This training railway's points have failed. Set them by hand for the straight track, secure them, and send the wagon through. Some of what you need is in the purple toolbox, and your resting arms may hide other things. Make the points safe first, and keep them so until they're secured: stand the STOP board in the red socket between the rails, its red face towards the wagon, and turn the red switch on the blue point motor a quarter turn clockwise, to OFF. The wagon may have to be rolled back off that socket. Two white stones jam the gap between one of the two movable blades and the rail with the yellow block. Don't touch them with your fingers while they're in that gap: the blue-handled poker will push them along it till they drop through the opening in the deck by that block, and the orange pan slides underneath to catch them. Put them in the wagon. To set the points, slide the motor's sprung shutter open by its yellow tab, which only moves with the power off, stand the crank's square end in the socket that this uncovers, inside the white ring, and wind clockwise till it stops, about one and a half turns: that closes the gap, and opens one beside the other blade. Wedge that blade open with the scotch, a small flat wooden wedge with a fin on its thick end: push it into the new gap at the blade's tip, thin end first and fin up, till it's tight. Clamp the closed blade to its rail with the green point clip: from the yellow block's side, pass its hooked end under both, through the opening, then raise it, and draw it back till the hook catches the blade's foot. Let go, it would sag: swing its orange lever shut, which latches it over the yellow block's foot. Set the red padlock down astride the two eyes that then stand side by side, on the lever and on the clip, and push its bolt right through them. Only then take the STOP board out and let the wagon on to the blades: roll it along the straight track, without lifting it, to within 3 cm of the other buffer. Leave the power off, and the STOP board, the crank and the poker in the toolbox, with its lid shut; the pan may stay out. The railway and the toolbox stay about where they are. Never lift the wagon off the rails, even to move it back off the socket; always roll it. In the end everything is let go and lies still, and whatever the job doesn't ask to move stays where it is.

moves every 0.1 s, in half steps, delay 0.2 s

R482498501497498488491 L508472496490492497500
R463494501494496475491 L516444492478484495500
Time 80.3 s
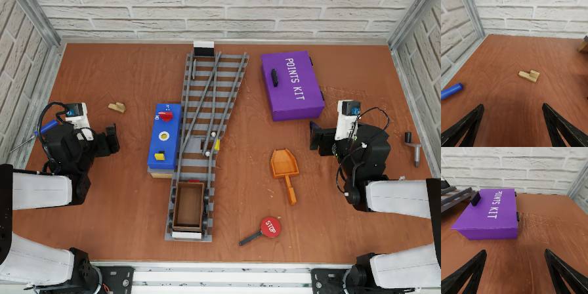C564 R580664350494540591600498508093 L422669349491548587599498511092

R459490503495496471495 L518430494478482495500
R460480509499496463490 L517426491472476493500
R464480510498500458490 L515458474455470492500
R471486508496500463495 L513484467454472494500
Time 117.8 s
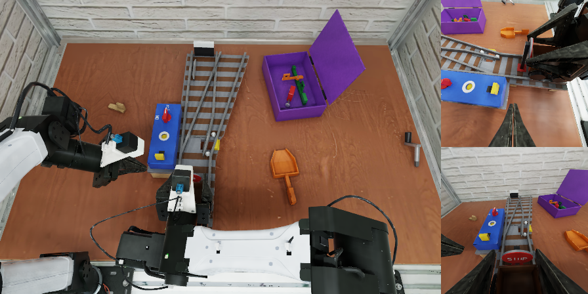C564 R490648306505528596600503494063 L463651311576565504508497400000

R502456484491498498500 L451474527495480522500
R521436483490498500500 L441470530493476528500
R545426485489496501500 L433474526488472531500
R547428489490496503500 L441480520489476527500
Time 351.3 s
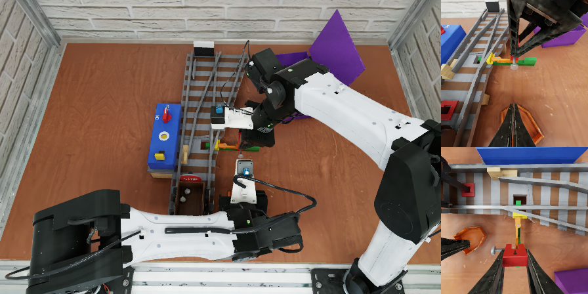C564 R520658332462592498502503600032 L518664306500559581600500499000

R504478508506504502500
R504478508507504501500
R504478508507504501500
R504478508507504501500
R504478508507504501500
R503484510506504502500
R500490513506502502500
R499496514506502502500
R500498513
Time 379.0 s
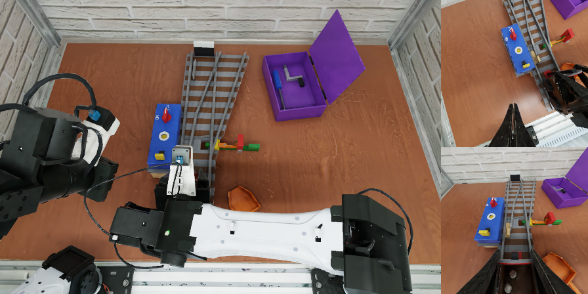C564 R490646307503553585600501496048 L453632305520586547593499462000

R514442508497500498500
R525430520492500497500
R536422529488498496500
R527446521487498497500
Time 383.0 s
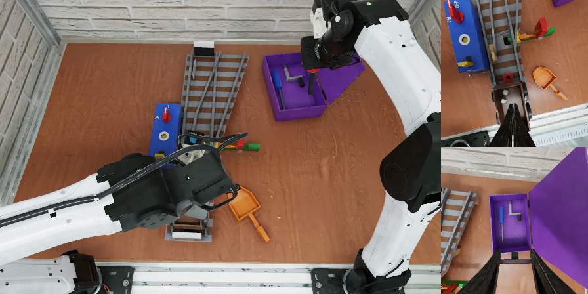C564 R565638376501589545600495508048 L492644297511591539597498477000

R486572517487492510500 L493506505503496505500
R484568518490492510500 L493506505503496505500
R479560517491492511500 L493506505503496505500
R479560517493494509500 L492506507503496505500
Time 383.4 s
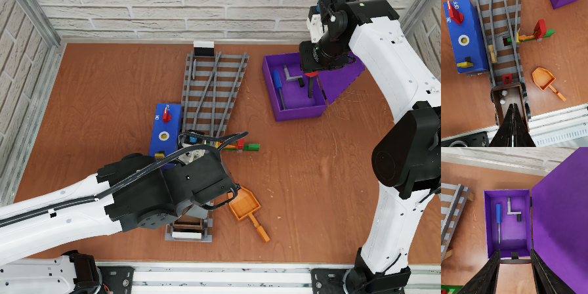C564 R567645378500592539599495511048 L492644297511591539597498477000

R479556517494494511500 L491506505503496505500
R481556518494496511500 L493504505502498507500
R481560518494496511500 L495504503503498505500
R482558516494496511500 L495504503503498505500
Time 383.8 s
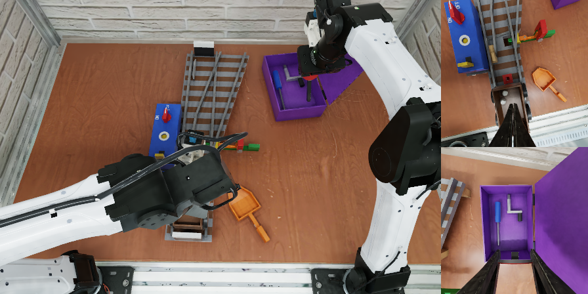C564 R567649379500593537599495512048 L492644297511591540598498478000

R480556515494496511500 L495502503
R480554515494496511500 L495502503
R480554515494496511500 L495504503
R480548515496496512500 L496504502
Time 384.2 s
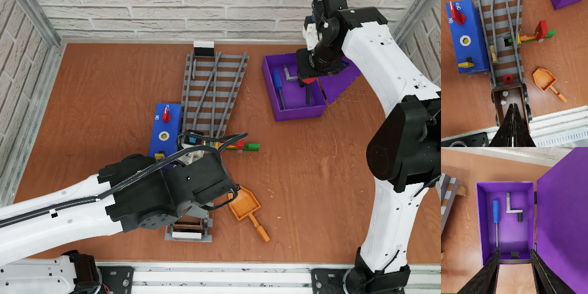C564 R567652379500594535599495512048 L492644297511591540598498478000

R480542512497496510500 L496504502
R480538512497496510500 L496504502
R480536512497496510500 L495504503
R480534512497496510500 L495504503
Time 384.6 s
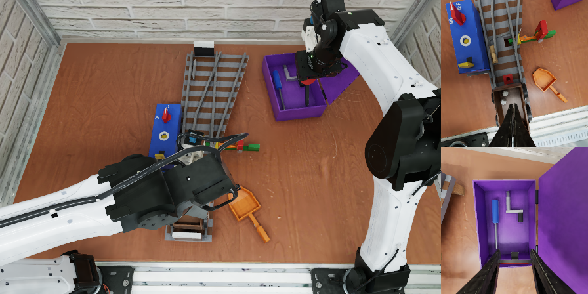C564 R567654379500594534599495512048 L492644297511591541598498478000

R480534512497494510500 L496504502
R480534512497494510500 L496504502
R480534512497496510500 L496504502
R480534512497496510500 L496504502
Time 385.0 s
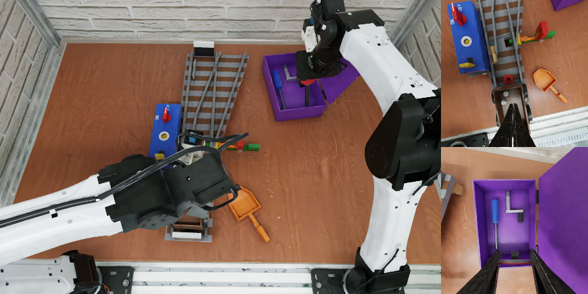C564 R567654379500594534599495512048 L492644297510591541598499478000

R480534512497496510500 L496504502
R480534512497496510500 L496504502
R480534512497496510500 L497504500
R480534512497496510500
R483530512498496509500
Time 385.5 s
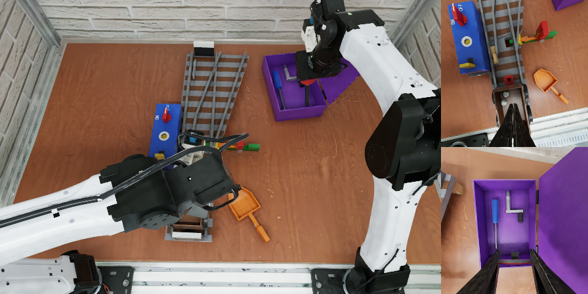C564 R567655379500594534599495512048 L492644297509591541598500479000

R487516507501498508500
R492502507503498505500
R495496503
R497496500
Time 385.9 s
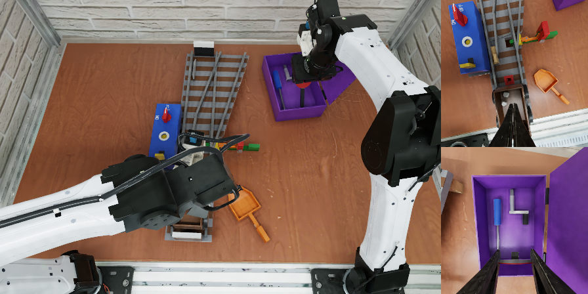C564 R565659380497595532599499513048 L492644298509590542598500479000

R497496500
R498496499
R498496499
R498496499
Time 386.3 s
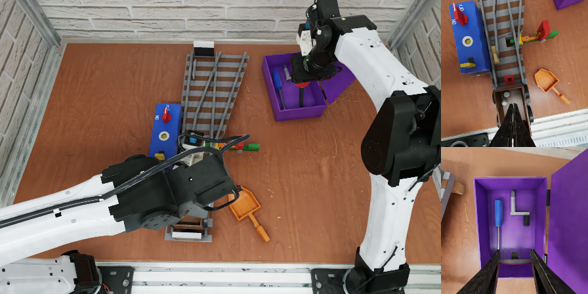C564 R565660381496594533599500514048 L491644297508591541598500479000

R498496499
R498496499
R498496499
R498496499
R498496499
R500494497
R500494500
R500492500
R500490500
R500492500
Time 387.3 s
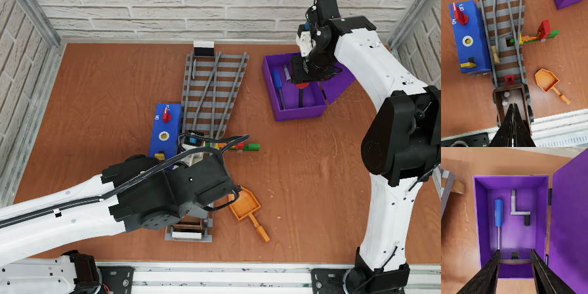C564 R565660381496595532599500514048 L491644297508591541598501479000

R500504500502500501509 L500522503500500500509
R500516500 L501546506
R499528507 L501556511
R498528516 L508550522
R496530525 L514524537502500494500
R497542526 L514510547502502491500
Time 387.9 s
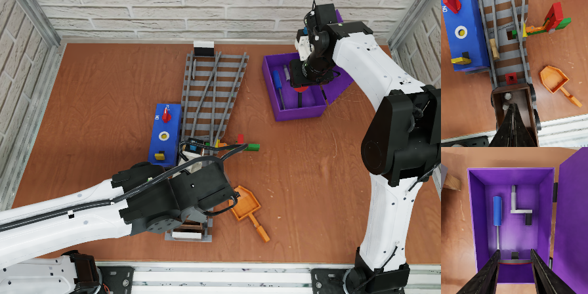C564 R564663380495595532599500514048 L490652297506591540598503479000

R497552523 L514500550501502493500
R498558519 L514498547501506493500
R497560513494500498500 L518496558501508493500
R498560509493500499500 L521488573503510492500
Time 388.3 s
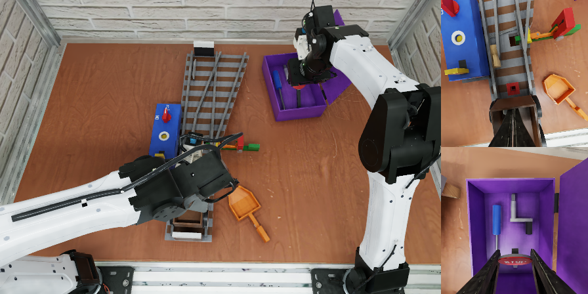C564 R564666384495593536599500514048 L490655302505591541598503481000

R498542506 L524484585505510491500
R499524504 L526484587506512489500
R498510503498500499514 L526484587506512489500
R499508502498500499513 L526484587506514489500
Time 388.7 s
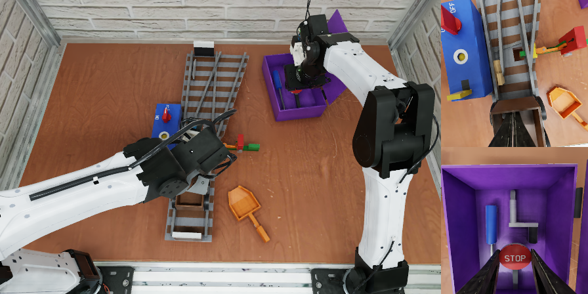C564 R564674386495594534599500514048 L489656313504591541598504481000

R500478497500500500507 L527484582507514491500
R500448490503500500500 L525484575509514489500
R501420486506500499500 L524484570509512489500
R501416488507500501500 L523484551507512491500
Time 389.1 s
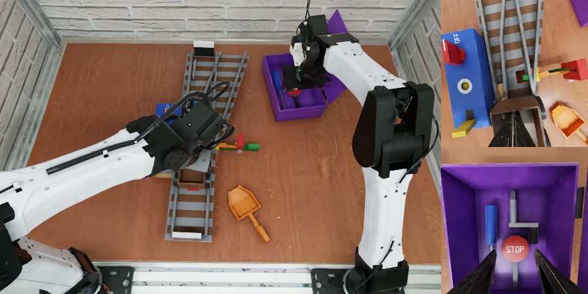C564 R564674386495594533599500514061 L490656325506590543598503479000

R506396482514502501500 L522484556507510491500
R510390475519504502500 L523486561507510491500
R514394463520506500500 L520486572509508489500
R521400458527510501495 L521486580511510489500
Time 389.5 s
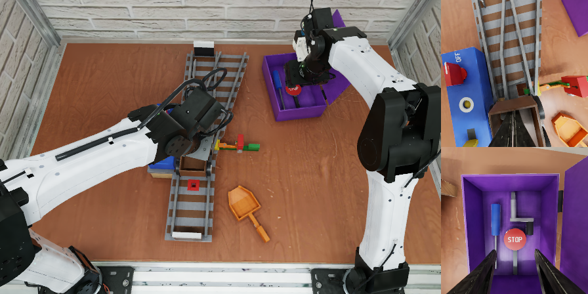C564 R564666383495593535599500514061 L491656332508589545597503476000

R528408455536516500495 L521486580511510489500
R528422461537518501500 L521486573510510490500
R532418466543520501500 L520486575510510490500
R535414472546522500500 L520486575510512490500
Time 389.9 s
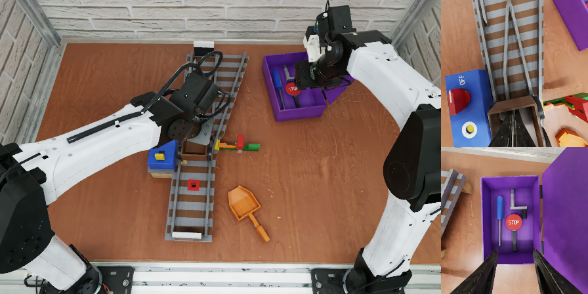C564 R566655375494591542599501513056 L492656341509587548597503476000

R535418472544520499500 L519486573510512490500
R543412475548522500495 L518486578511512489500
R550412476550524501495 L518488580511512489500
R548426482544522502495 L518488570510510490500
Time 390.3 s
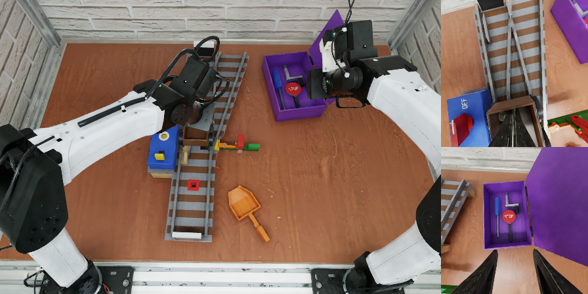C564 R571646364498582558600499505055 L492656352512585551597502474000

R555428492546526503500 L517488575513510490500
R560432501549530506500 L518488578513512490500
R575438508552534508500 L516488589516512490500
R584436516555536508500 L517488595517512488500
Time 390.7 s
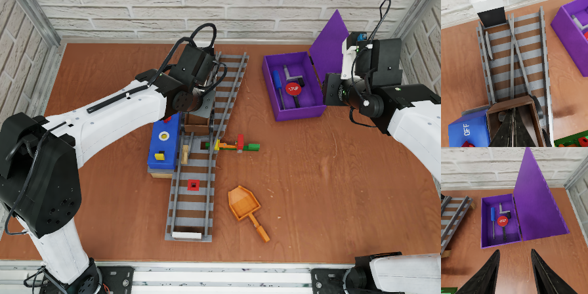C564 R578639359503570572600500496050 L493656362514583554596502473000

R561440520546528506500 L515490594517512488500
R532444520535518504500 L515490594517512488500
R512448517526510503500 L514492592517512491500
R506456512519508502500 L512492594517512491500
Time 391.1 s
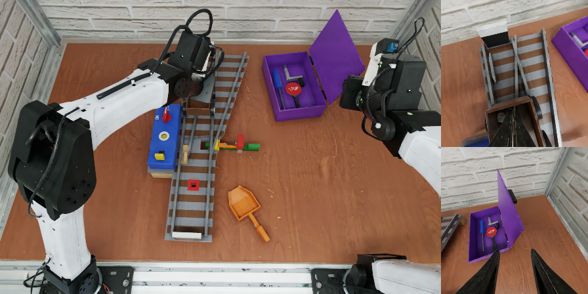C564 R589636359512557581598505482050 L494656375517579559596501471000

R505464507514506501500 L511492590517512491500
R506468505513506500500 L507494582515510491500
R506470505513506500500 L504494559511510493500
R505470504513506500500 L502496550509508495500
